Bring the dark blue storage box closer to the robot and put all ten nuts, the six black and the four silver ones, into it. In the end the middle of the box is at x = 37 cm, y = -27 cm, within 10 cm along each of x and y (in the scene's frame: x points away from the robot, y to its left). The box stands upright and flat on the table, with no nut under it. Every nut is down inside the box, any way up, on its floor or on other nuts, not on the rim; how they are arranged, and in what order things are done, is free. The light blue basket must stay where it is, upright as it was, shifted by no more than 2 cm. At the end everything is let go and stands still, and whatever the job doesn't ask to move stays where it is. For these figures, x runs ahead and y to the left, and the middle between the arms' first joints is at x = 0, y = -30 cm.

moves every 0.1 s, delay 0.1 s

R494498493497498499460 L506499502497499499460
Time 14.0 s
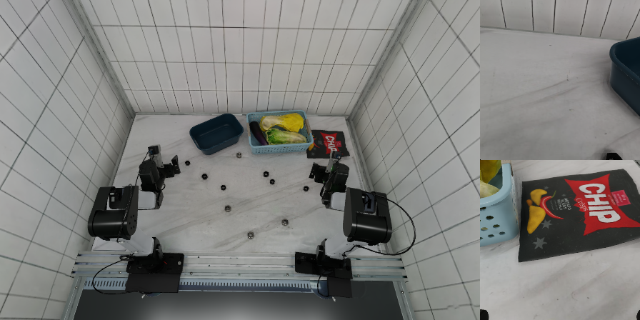C557 R594733395512547588598506483092 L424724400500533594600491503092

R487497485494496499460 L512499503493497498460
R481492478485491497469 L516496506485494496467
R476491474477486495489 L516489508479490495487
R476494472466481493494 L511490506472486493493
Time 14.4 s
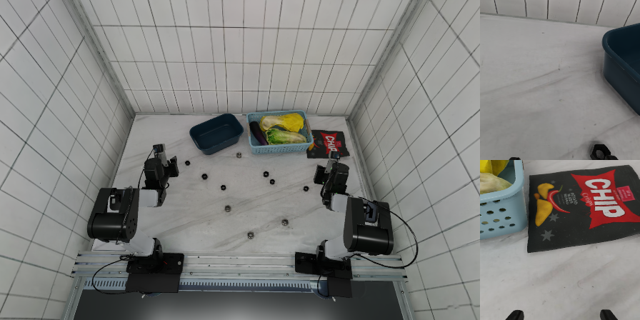C557 R591730392509552585599504487045 L429724401500541591599490505043

R475498470460478493500 L508502498464483493500
R472504462451474492500 L506515490456481492500
R470509452445471492500 L506522485452481492500
R466512443442470492500 L508527481448480492500
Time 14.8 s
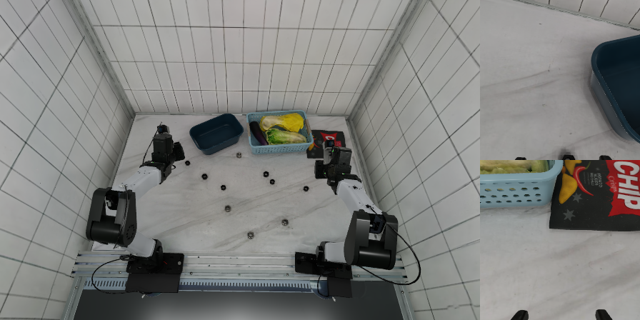C557 R585722390500574567600495505042 L434715408495562578597484519040

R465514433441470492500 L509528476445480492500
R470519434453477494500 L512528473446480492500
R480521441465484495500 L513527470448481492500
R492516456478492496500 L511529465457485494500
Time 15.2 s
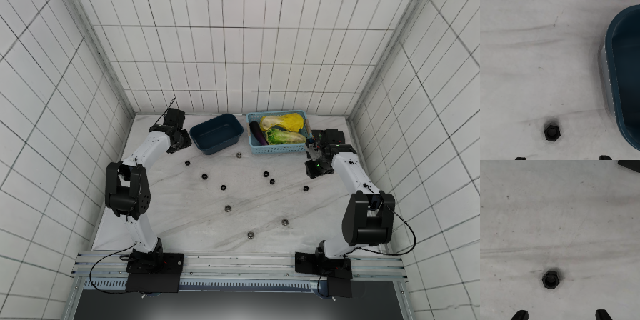C557 R575724379494596527594497534042 L439719413492590544591489540040

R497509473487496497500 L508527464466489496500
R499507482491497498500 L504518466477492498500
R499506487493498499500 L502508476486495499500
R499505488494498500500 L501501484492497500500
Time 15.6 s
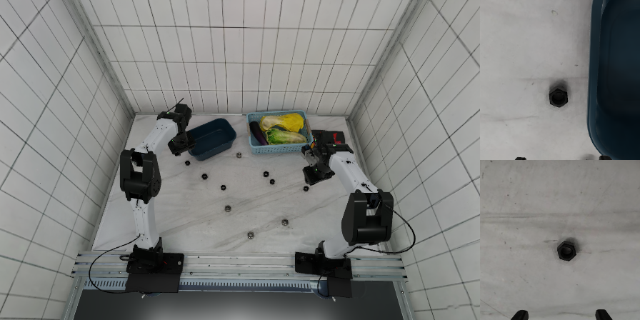C557 R574725373495599516593499537042 L442726407493598516586498551040

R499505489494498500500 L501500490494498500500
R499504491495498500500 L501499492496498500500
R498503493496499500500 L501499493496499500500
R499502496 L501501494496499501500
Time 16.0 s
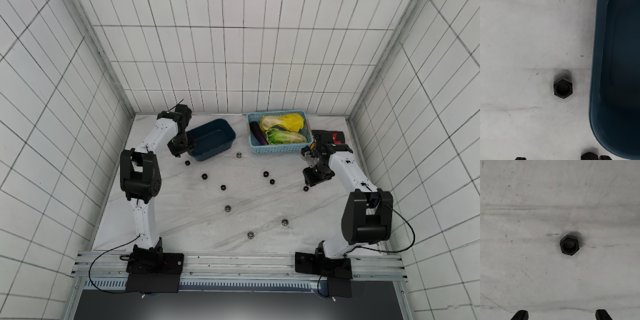C557 R574726371495599513592500539042 L442726406493599513585499552040

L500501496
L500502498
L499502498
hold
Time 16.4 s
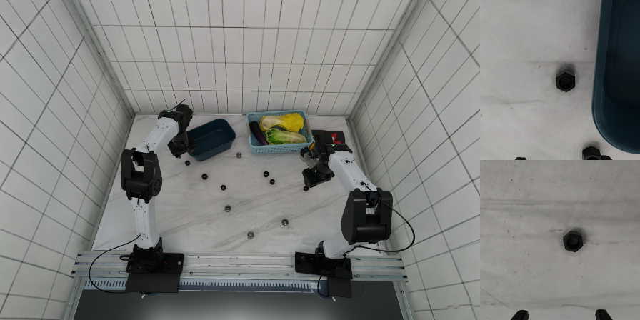C557 R573727371495599511592500539042 L442726404493599510585501553040

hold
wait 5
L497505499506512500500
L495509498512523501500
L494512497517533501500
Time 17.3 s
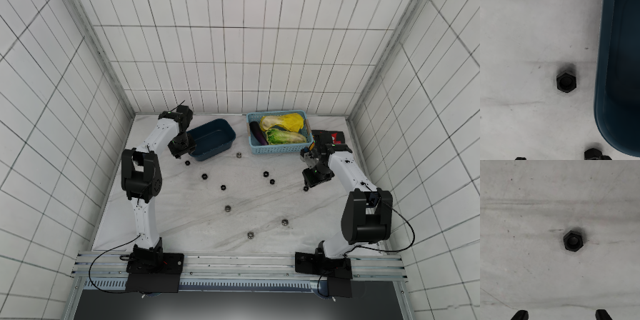C557 R573727371495599511592500539042 L442729403493599510587502549040

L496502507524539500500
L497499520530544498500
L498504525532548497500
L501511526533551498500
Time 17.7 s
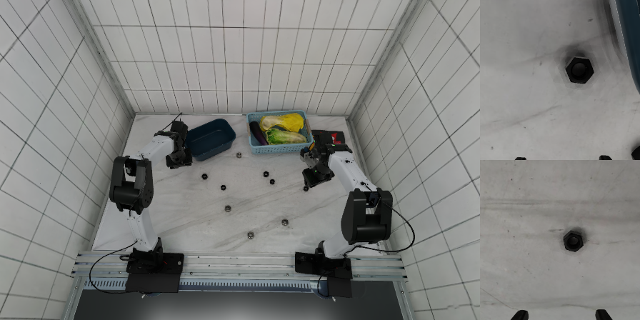C557 R573727371495599511592500539042 L439737397498597522599498517040

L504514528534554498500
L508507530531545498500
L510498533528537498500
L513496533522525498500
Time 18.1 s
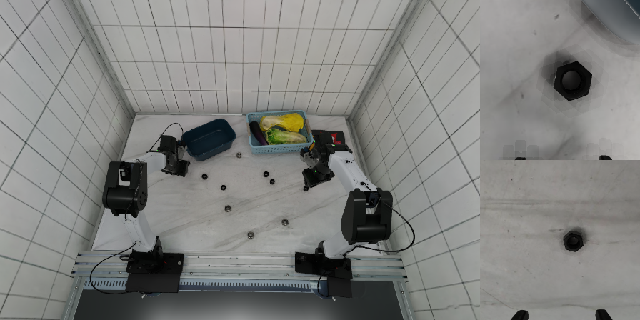C557 R573727371495599511592500539042 L438747399513591538597497474040

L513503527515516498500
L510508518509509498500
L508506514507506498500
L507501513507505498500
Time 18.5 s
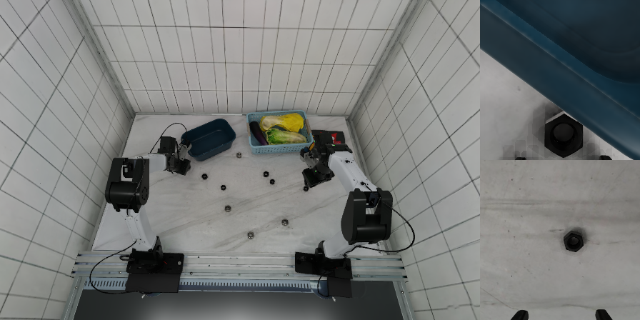C557 R573727371495599511592500539042 L440750405519587546592500461040

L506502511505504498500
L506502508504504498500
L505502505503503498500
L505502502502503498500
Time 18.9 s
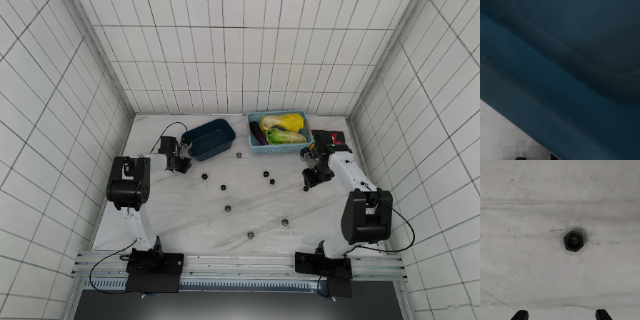C557 R573727371495599511592500539042 L440750408520585549592501460040

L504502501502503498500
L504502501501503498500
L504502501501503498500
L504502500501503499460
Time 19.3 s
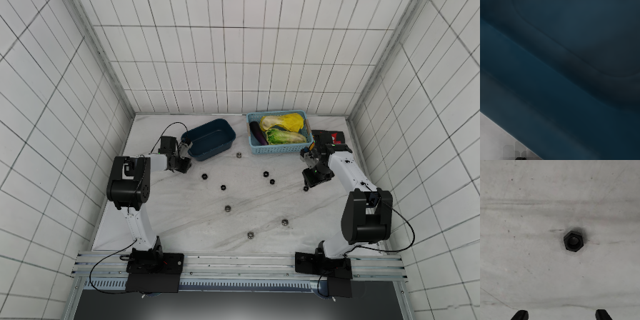C557 R573727371495599511592500539042 L440750408521584550592501460040

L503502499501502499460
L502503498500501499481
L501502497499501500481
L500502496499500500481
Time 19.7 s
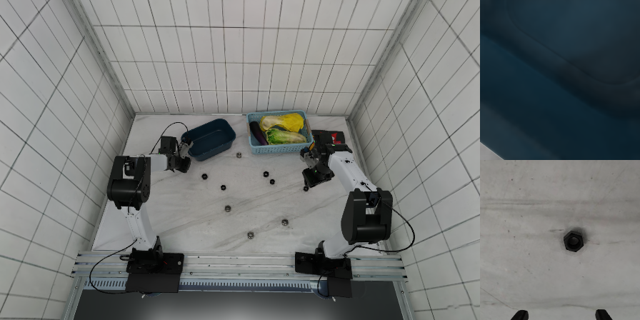C557 R573727371495599511592500539042 L441750409522583551591501458019

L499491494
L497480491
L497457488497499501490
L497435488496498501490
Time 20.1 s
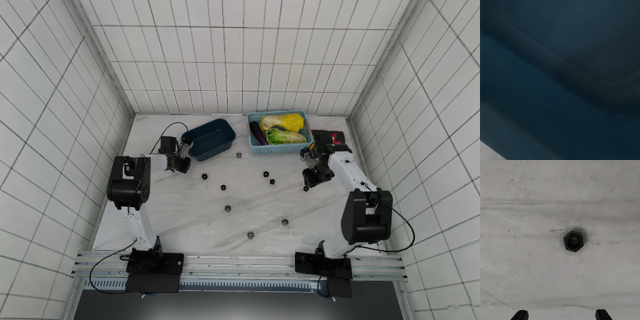C557 R573727371495599511592500539042 L441749407523585548591500458019

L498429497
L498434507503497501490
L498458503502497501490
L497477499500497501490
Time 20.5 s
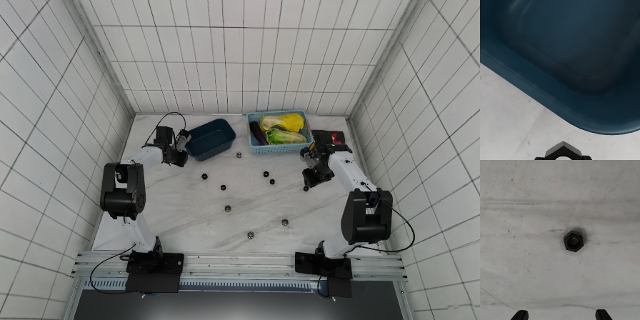C557 R573727371495599511592500539042 L441735406523586546591499458019

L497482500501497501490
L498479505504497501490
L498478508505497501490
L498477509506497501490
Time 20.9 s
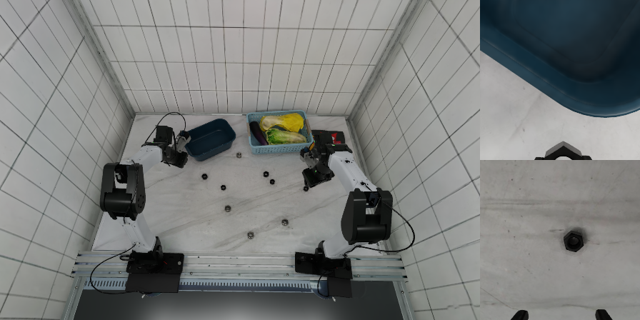C557 R573727371495599511592500539042 L441735404522588542591497458019

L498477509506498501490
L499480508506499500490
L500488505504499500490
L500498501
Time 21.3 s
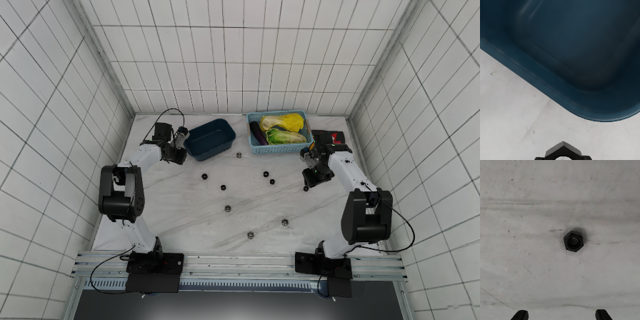C557 R573727371495599511592500539042 L440730406521586547591500460019

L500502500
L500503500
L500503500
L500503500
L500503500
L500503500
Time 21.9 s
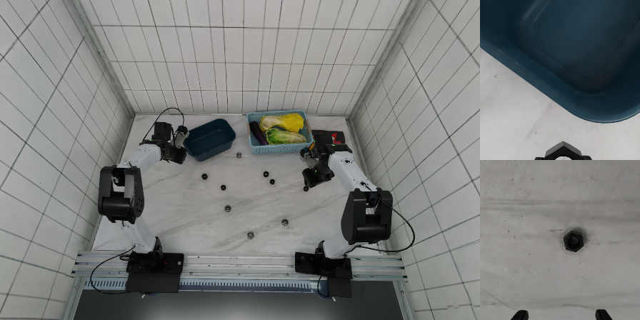C557 R573727371495599511592500539042 L440729406520586548592500460019

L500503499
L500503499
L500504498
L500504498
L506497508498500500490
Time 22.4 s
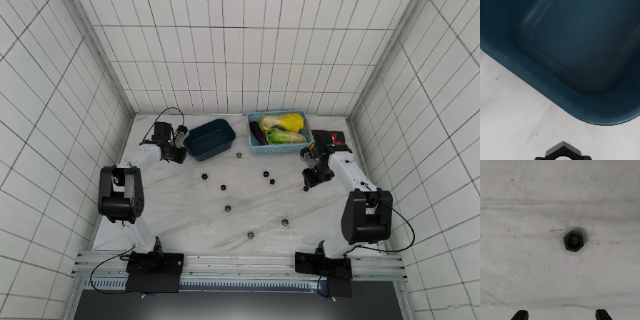C557 R573727371495599511592500539042 L440729406520585548592501460019

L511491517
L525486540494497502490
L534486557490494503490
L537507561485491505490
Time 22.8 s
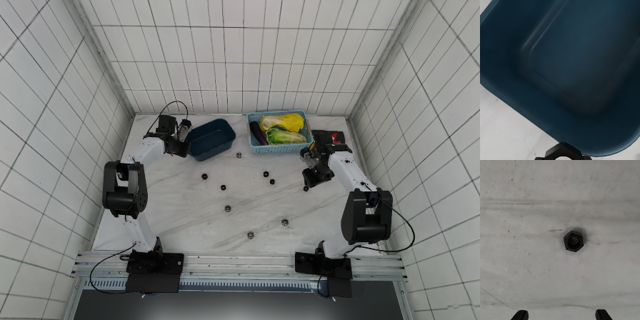C557 R573727371495599511592500539042 L446724416520585548592501460019

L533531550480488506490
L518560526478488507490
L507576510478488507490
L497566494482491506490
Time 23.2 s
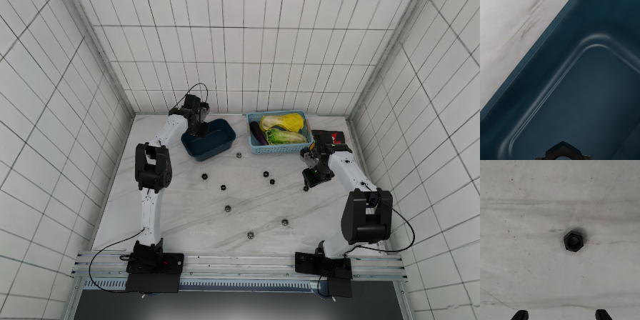C557 R573727371495599511592500539042 L460731437515590540594500465019

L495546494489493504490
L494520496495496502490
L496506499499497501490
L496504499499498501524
